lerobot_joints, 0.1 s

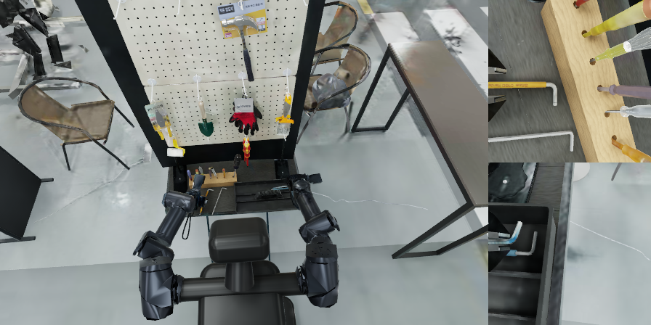R joints -40 -14 29 -33 -120 1 -47, 593 -286 38, 36 2 -93, -93 -6 -36, 6. L joints -30 20 -33 -67 36 56 5, 541 191 39, 45 -14 -88, -30 -95 0, 23. Camera -159 -25 1448, 55 -1 -84, -6 -100 -3
{"right_j1.pos": -40.5, "right_j2.pos": -13.9, "right_j3.pos": 29.1, "right_j4.pos": -33.1, "right_j5.pos": -120.2, "right_j6.pos": 1.0, "right_j7.pos": -47.0, "right_grip.pos": 6, "left_j1.pos": -29.8, "left_j2.pos": 20.1, "left_j3.pos": -32.7, "left_j4.pos": -66.7, "left_j5.pos": 35.6, "left_j6.pos": 56.4, "left_j7.pos": 5.0, "left_grip.pos": 22}

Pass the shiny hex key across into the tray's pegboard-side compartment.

{"right_j1.pos": -40.5, "right_j2.pos": -13.9, "right_j3.pos": 29.0, "right_j4.pos": -33.2, "right_j5.pos": -120.2, "right_j6.pos": 1.0, "right_j7.pos": -47.0, "right_grip.pos": 15, "left_j1.pos": -30.2, "left_j2.pos": 19.5, "left_j3.pos": -32.9, "left_j4.pos": -64.8, "left_j5.pos": 35.2, "left_j6.pos": 55.4, "left_j7.pos": 4.5, "left_grip.pos": 23}
